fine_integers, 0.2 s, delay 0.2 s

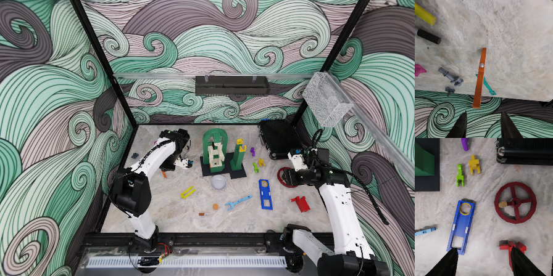R 236 -321 190, 47 6 -88, 13 -99 0, 60. L 310 265 152, 9 42 -90, -100 1 -9, 37. Camera -126 57 887, 64 0 -76, 0 -100 0
23591,-32077,19023,-30093,-2040,-7659,6004,30977,26500,15247,-19490,19345,3346,3721

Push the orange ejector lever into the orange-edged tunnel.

23569,-32057,19007,-30103,-2038,-7639,6006,32149,26825,15176,-20007,20220,3318,3824
